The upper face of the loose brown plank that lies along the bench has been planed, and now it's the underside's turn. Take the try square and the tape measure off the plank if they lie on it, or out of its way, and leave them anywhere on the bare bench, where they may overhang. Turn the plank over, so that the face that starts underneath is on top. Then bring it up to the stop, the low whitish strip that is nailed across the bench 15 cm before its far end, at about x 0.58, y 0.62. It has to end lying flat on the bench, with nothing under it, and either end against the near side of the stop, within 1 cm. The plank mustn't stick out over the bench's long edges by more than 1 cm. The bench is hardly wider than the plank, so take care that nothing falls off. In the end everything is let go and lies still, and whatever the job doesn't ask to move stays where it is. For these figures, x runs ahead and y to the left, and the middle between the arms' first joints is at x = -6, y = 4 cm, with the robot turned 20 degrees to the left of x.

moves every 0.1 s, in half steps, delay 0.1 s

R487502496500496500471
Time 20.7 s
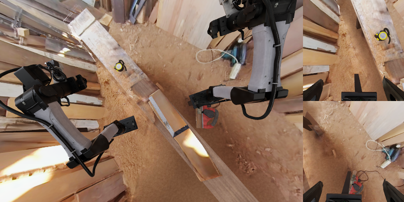C582 R564635343485589543594499534092 L398638284487590541594498534092

R473506492499492499471
R440512484497482497486
R411516477497476497500
R383522468496470499500
R368524465496466499500
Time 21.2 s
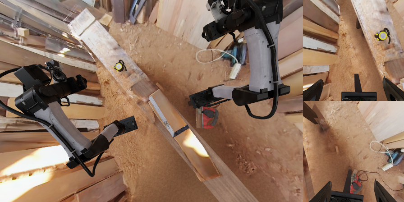C582 R552638340480590538588500548064 L398638284487590541594498534092

R367528454494464497500
R371534446494464497500
R385536424496464496500
R394536408497464497500
R405534393500462497500
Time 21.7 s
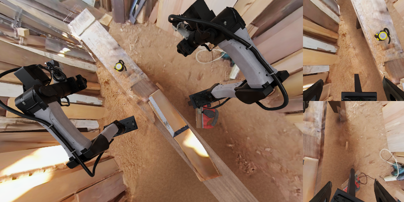C582 R524645326471592526567500574064 L398638284487590541594498534092

R413534387500462497500
R428534379500460497500
R436532376500460500500
R459536369501458499500
R475536363501456499500
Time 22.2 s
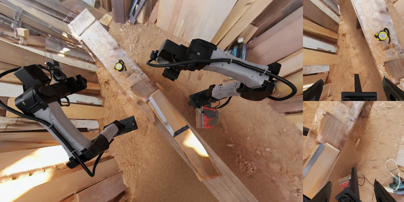C582 R506654299468594512536500593064 L398638284487590541594498534092

R495534359501452499500
R505530360500452503500
R519530364500452503500
R531534369499452501500
R550536378500452503500
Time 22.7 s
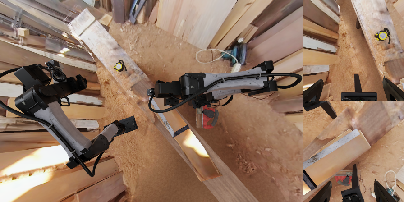C582 R506665268470596499497500600064 L398638284487590541594498534092

R564536386500452503500
R576536391500454503500
R578536395500454503500
R571540403499460501500
R564542410497468503500
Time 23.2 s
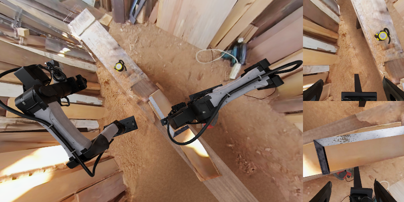C582 R521675242476596489459500591064 L398638284487590541594498534092

R547544427497480503500
R535544440499490504500
R516540461
R507540474
R498528487501508501500
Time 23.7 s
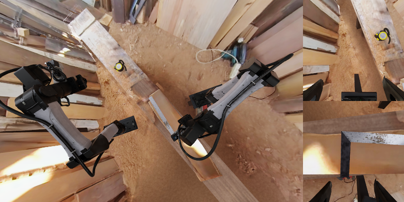C582 R530685228477596484444501583064 L398638284487590541594498534092

R494518495501506501500
R494508497
R496504499
R496502499
R496500499
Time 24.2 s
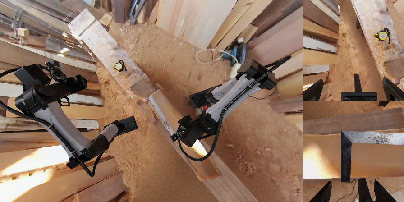C582 R530688227477596485445500584064 L398638284487590541594498534092

R494500497
R494500497
R494500497
R494500497
R494500497
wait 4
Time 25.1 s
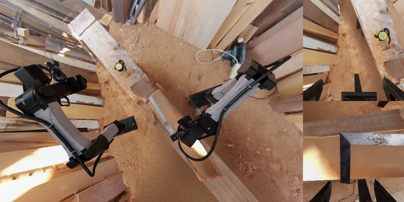C582 R529688227476596485447500585064 L398638284487590541594498534092

hold
R500504494
R499506489
R499514480500502500500
R497520470500504500500
R494530471
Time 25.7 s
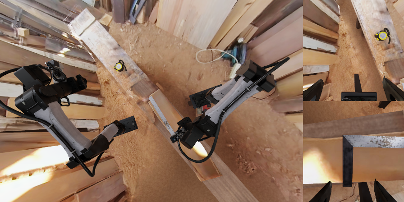C582 R529690224476596485446499584064 L398638284487590541594498534092

R492534476500506500500
R491540486
R490544493
R491546498
R490544499
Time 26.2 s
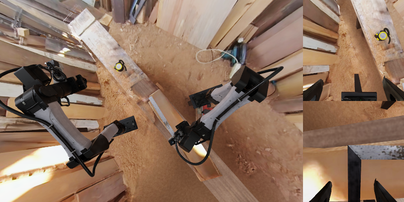C582 R527698219475596485448500585064 L398638284487590541594498534092

R492534500
R495524503
R496512504
R497508506
R500508506
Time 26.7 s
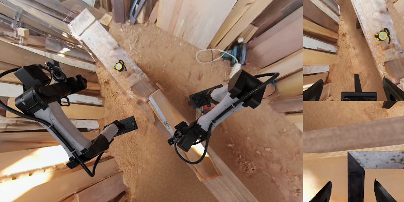C582 R526703218474595485448500585064 L398638284487590541594498534092

R500508506
R499508507
R500508506
R500508506
R500508506
R500508506
R500508506
R500508506
R499506507503500497460
R498504509503500497460
R500500506501500496460
R503500503500500494476
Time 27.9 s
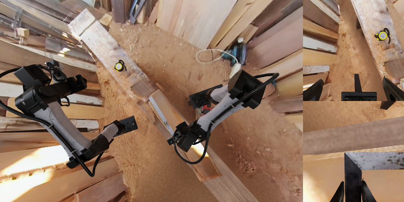C582 R525703218473595486449498586024 L398638284487590541594498534092

R503500503500500494477
R503500503500500494477
R503492503500500494477
R503482503
R504458498
R504434493
R513412471493492502490
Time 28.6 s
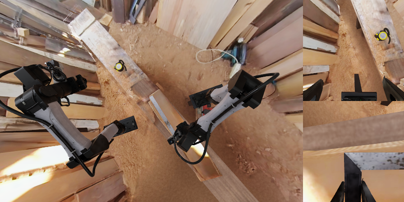C582 R527702220477597490449497586024 L398638284487590541594498534092

R517394445486486506490
R535390413482474511490
R551398395481466510490
R573414385482458508490
R581426382485454505490
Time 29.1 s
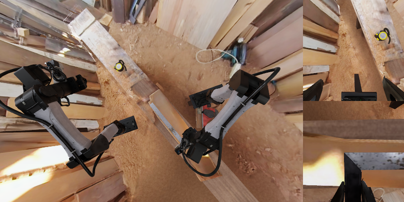C582 R538689208480597486433497574024 L398638284487590541594498534092

R590444382489450503490
R591456386492446500490
R596464390492440500490
R596468390492436500490
R600472391492432500490
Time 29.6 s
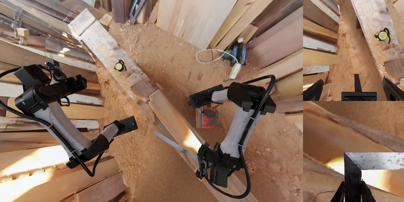C582 R556686189487597480413498549024 L398638284487590541594498534092

R600474391490428499490
R598476397490430499490
R594478401490432499490
R579478418489442498490
R567478431489450498490
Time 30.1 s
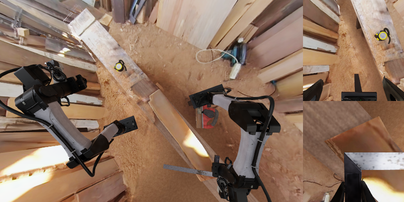C582 R575689171497597477400499508024 L398638284487590541594498534092

R547474451489464498490
R535470458489474498490
R522466469489482498490
R517464472489488498490
R513464477489492498490
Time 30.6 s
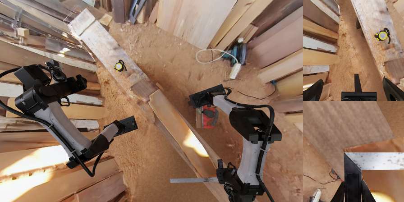C582 R582691165502597477400500491024 L398638284487590541594498534092

R513464477489492498490
R510464477489494498490
R510464477489494498490
R510464477489494498490
R510464477489494498490
R510464477489494498490
R510464477489494498490
R510464477489494498490
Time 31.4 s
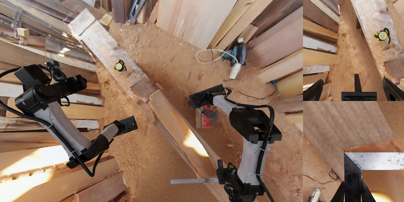C582 R582691165502597476401499490024 L398638284487590541594498534092

R510468482491496498490
R508480491
R504488498
R501492501
R501492501
